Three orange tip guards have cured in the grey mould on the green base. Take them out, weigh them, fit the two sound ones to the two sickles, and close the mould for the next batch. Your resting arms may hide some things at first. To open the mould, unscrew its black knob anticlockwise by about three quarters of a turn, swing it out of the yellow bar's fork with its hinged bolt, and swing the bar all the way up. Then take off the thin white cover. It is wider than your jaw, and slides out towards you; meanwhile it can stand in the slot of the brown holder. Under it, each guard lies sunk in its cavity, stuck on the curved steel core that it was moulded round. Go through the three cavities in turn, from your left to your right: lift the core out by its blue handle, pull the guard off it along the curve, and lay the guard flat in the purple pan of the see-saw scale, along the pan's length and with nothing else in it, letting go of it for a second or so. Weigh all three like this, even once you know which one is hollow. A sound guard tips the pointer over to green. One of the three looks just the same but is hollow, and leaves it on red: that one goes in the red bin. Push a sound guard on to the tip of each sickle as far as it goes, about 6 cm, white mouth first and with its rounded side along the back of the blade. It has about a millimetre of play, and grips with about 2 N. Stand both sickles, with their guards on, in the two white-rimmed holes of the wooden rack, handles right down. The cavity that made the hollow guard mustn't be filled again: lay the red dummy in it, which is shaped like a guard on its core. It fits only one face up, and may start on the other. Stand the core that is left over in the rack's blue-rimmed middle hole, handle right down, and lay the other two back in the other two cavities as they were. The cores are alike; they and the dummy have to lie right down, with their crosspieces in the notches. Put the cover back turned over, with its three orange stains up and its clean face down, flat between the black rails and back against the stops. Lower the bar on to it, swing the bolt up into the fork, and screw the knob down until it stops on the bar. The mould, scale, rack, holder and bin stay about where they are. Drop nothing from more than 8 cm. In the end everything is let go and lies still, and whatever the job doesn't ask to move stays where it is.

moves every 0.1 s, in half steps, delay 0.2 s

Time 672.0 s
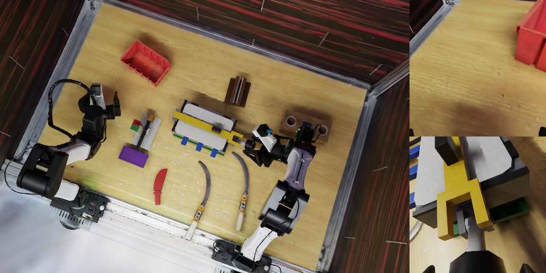C578 R532845318421552533554532578065 L402847367498546589600507499094

R484496503498492481500
R473498508497482460500
R466498513497476440500
R463492515499472426500
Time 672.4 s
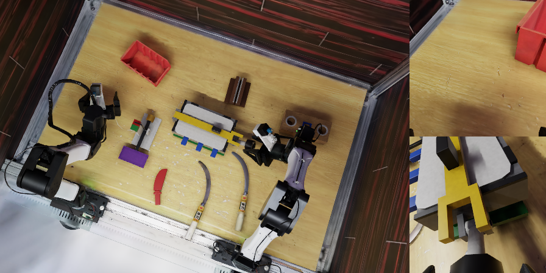C578 R531845319421553532553532578065 L402847367498546589600507499094

R471488513499474421500
R482490513499476417500
R489494514499480417500
R490496511499480415500
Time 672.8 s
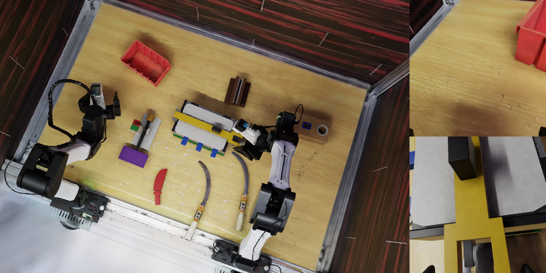C578 R523845322436574519546517587065 L402847367498546589600507499094

R503494507500490436500
R518488505502498457500
R518486505505502478500
R515486504506504484500
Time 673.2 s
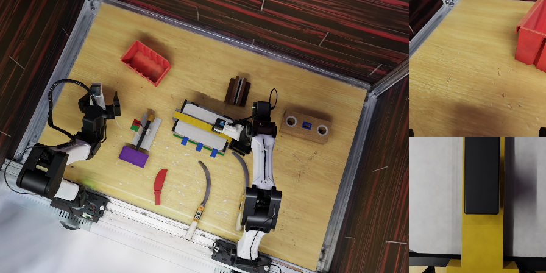C578 R519846323461592511537505593065 L402847367498546589600507499094

R511484506505504487500
R510482507506504489500
R505482506507502490500
R502482505506502495500
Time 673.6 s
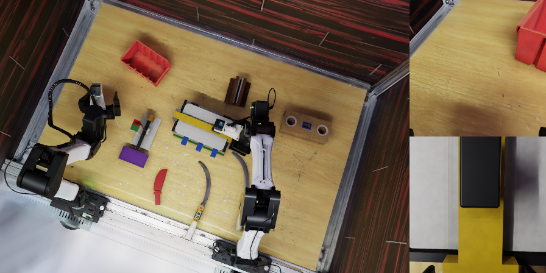C578 R520846323466594510538504592065 L402847367498546589600507499094

R501488506
R500496504
R500502504
R499504503
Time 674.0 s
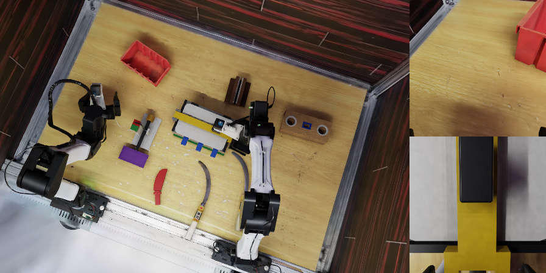C578 R521844323469594513539500592065 L402847367498546589600507499094

R499504503
hold
hold
hold
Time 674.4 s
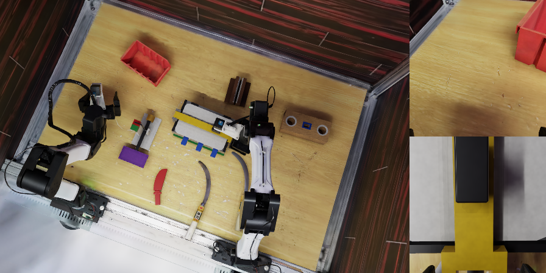C578 R521844324470594513539500592065 L402847367498546589600507499094

R499504498
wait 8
R499504498498498501495
R499502498498498501495
R499502498498500501492
R499502498498500501492
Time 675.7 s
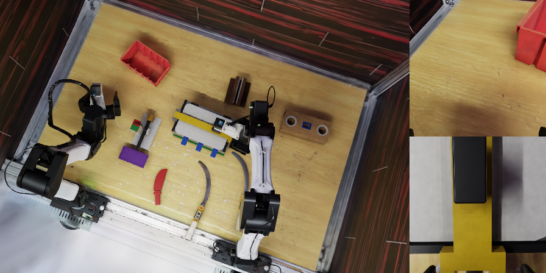C578 R521844324470594514539499592062 L402847367498546589600507499094

R499502498498500501492
R499502498498500501492
R499502498500500500492
R500502500500500500492
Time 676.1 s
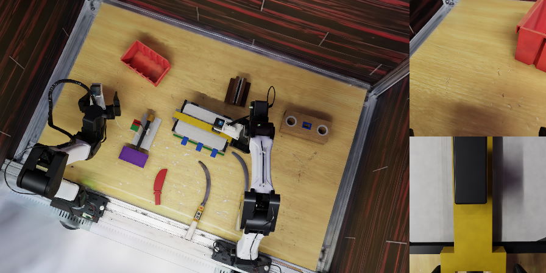C578 R521843324469594514539499592052 L402847367498546589600507499094

R500502500500500500492
R501502502500500500492
R502502504502500499494
R502502505502500499495
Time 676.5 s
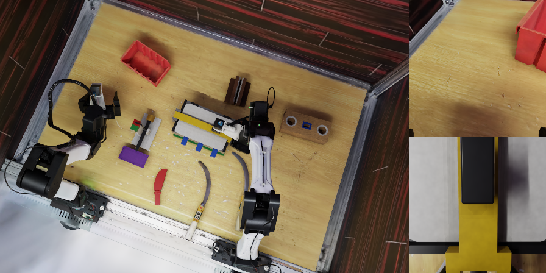C578 R520843323469594513539501592042 L402847367498546589600507499094

R502502504502500499495
R495456504506500513506
R488408508512500527500
R470362516520498539500
R454332519524498553500
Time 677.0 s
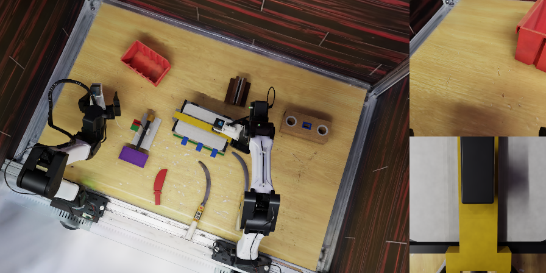C578 R520843323468594512539501592042 L402847367498546589600507499094

R457362517524498542500
R439356526530498546500
R425348532533498549500
R433364531533498544500
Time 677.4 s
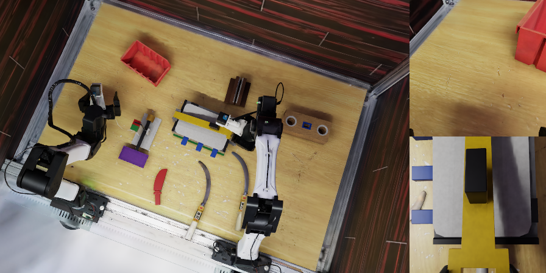C578 R518829324455588514540506591043 L402847367498546589600507499094

R413352540536496550500
R394348548540496554500
R405368543537494547500
R385370552541492552500
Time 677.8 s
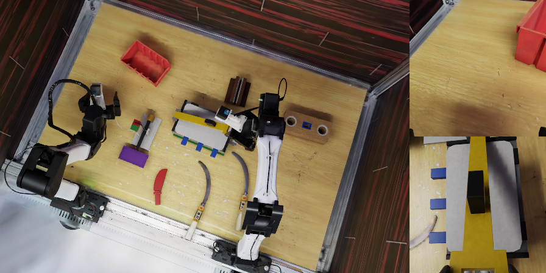C578 R512816326444580520543508590043 L402847367498546589600507499094

R369372560543490555500
R384392553541488547500
R382406554540486543500
R390430552533488540500
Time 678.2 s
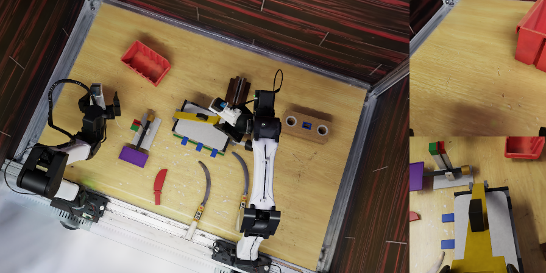C578 R502802331432567529545508589043 L402847367498546589600507499094

R393442551528492538500
R422462540520496528500
R427474538514500526500
R423480539514502526500
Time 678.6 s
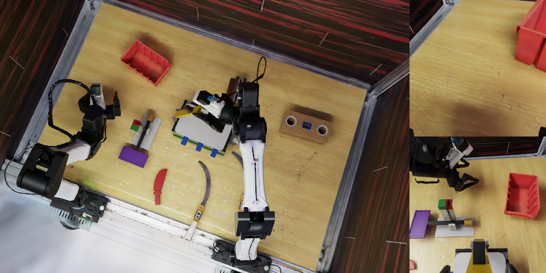C578 R486791338419547534539501592042 L402847367498546589600507499094

R414480543515502528500
R431488536512504521500
R431494536510504522500
R423500539510502526500
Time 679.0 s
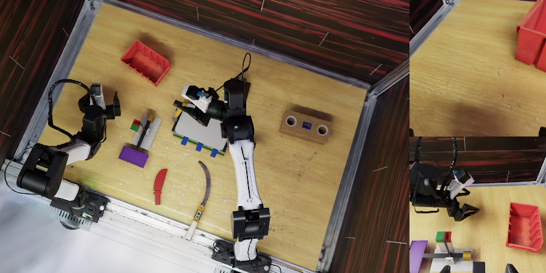C578 R475788342413534536538500592042 L402847367498546589600507499094

R414502543511502528500
R430506539509502524500
R441510534507504521500
R450514530506504519500
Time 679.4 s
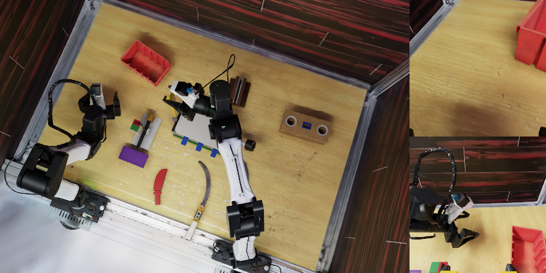C578 R464787347410522537538500593042 L402847367498546589600507499094

R453514528506506517500
R459514525505506515500
R468514521504506514500
R473512519505506511500
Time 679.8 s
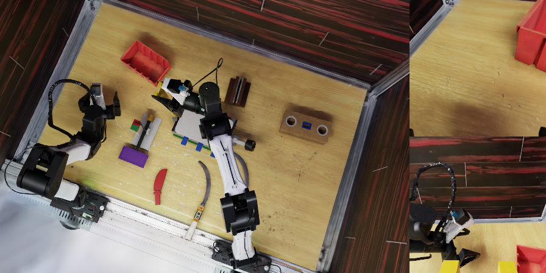C578 R456788350408512537537500593042 L402847367498546589600507499094

R480512518504506509500
R481512517503506507500
R482512515503506507500
R482512515503506507500
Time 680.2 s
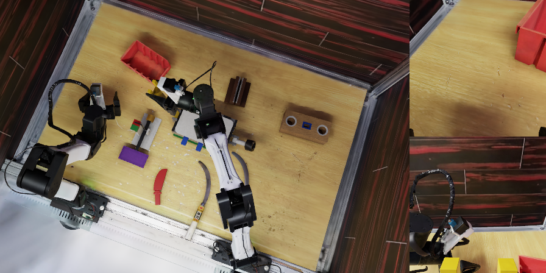C578 R452789352407507537537500593042 L402847367498546589600507499094

R487510515502506505500
R492510512502506504500
R498508510499506503500
R497506508
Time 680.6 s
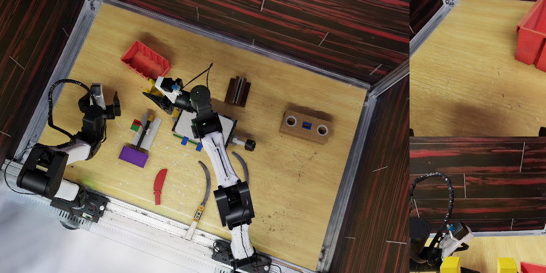C578 R449789353407504537537500593042 L402847367498546589600507499094

R499508507
R499508507
R499508507
R499506507
R501506506
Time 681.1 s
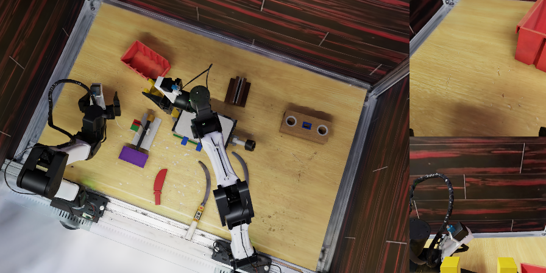C578 R449790353407503537537500593042 L402847367498546589600507499094

R502506505
R504506505
R503504503
R503504503
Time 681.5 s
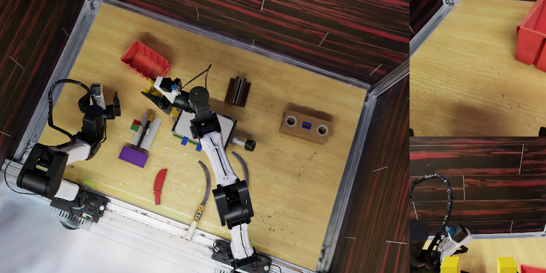C578 R448790354407502538538500593042 L402847367498546589600507499094

R503504503
R503504503
R503504503
R503504503
R503504501
R503504501
R500504500
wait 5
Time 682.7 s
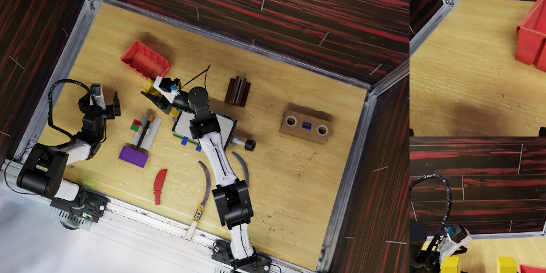C578 R448790354408502539539500592042 L402847367498546589600507499094

hold
R502504499499498498524
R501502497499498498524
R498494496503498501515
R498474496512496503500
R498470496513496505500
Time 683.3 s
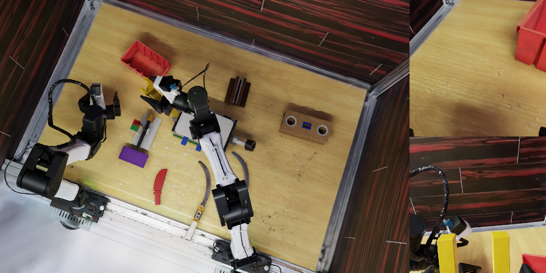C578 R448794354409507540540505591064 L402847367498546589600507499094

R498470496513496505500
R513474490512496503500
R525478487510496502500
R534484482505498502500
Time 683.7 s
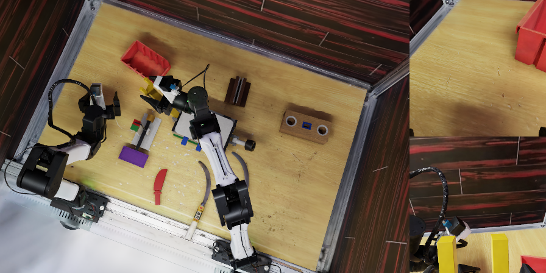C578 R448793354409505540540503591065 L402847367498546589600507499094

R535480480
R529464476508498503500
R521448473511496504500
R518444472512496503500
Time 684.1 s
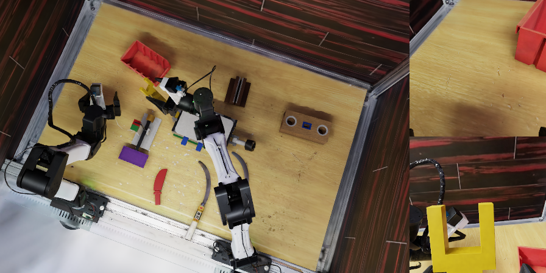C578 R453797354409506540541505591065 L402847367498546589600507499094

R521448473511496504500
R521456475510496502500
R519460478508498503500
R511460482507498501500
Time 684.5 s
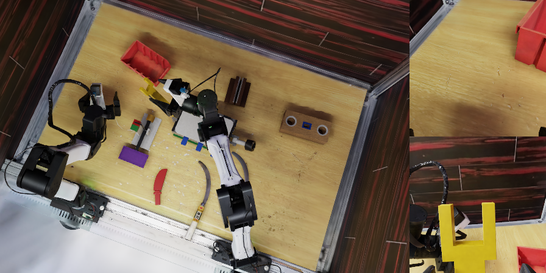C578 R455795353408505540540503592065 L402847367498546589600507499094

R507460481507498501500
R502458481507498501500
R503460483507498501500
R503460483507498501500
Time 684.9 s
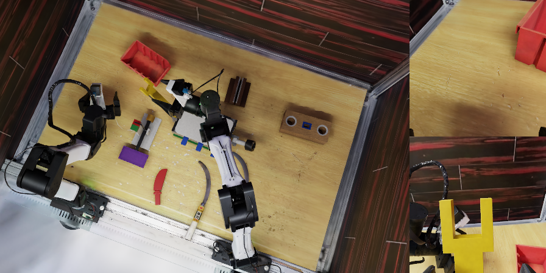C578 R457796352408505540540503592065 L402847367498546589600507499094

R504466485505498502500
R502482490
hold
R501512502
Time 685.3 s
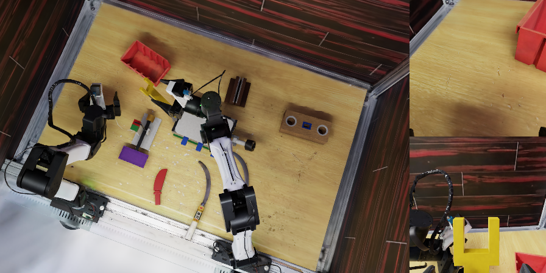C578 R457790350408502539539500592065 L402847367498546589600507499094

R502512504
R502510504
R500508504
R499508503
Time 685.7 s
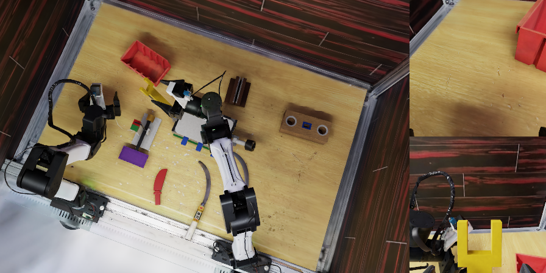C578 R457789350408502539539500592065 L402847367498546589600507499094

R499508503
R499508503
R499508503
R499508503
R499508503
R499506503
R499508503
R499506503
R499506503
R499506503
R499506503
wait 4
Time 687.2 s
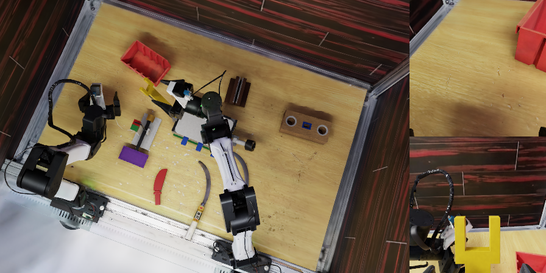C578 R457790350408503539539500592065 L402847367498546589600507499094

R528532505492514486493 L518458487506512517500
R559568508482526471493 L539416475513526534500
R584596510474534457460 L558380463518536549484
R600594507473538446460 L560374457519538557484
R600582503474532439460 L561394450515536566460
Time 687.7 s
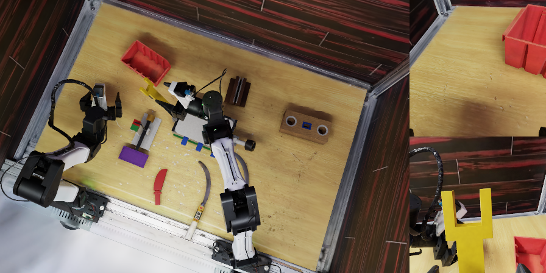C578 R461799351411513544545506589051 L406839365502541591599514491091

R598580497475524435477 L563412445513536571461
R598580497470516430491 L574434436510538570476
R600588498468508429500 L581448428511538568495
R602612497458500427500 L590476422515536561500
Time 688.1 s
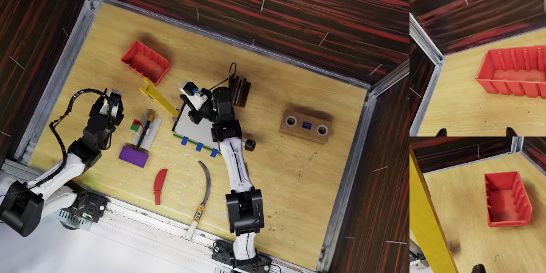C578 R476815353427544552561506579000 L419819357515530594587541473043

R604638488446494426500 L592494418519536557500
R575608477455492446500 L588520418526534556500
R545564464471492465500 L582538419532534556500
R520520462485492481500 L572564421537536558500
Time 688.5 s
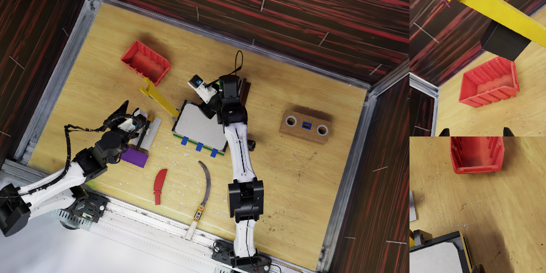C578 R491829358448573544564500577000 L437814344531527591563566459040

R506492480496492491500 L566566424543536555500
R502484490502494495500 L563562427547538549500
R500480496505494496500 L564558429549540544500
R499480498505496498500 L562556430549540539500
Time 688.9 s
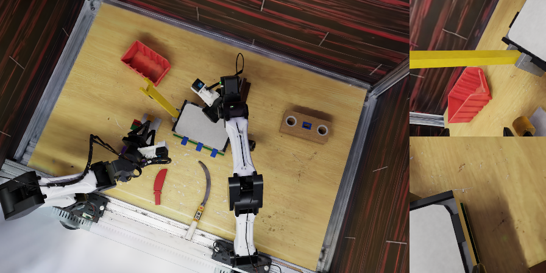C578 R495837354455583534563502577000 L450828329544528586526587459040

R498480501 L562554428549542535500
R499480503 L543516454536528517500
R499482503 L524480480523514498500
R498484501 L513454499515504484500
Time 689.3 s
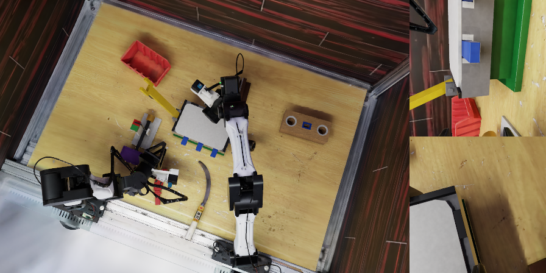C578 R495837353456583533562501579000 L459846316556528578488596475040

R498484501 L507466501508500488500
R498486501 L501480502505498491500
R500492500 L498490501
L498492501
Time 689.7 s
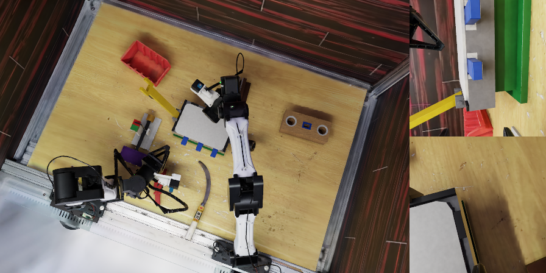C578 R495835353456583534562500579000 L462843315560521577489598483040

hold
R498506501 L497504499
R498506501 L499506498
R500504500 L499506498
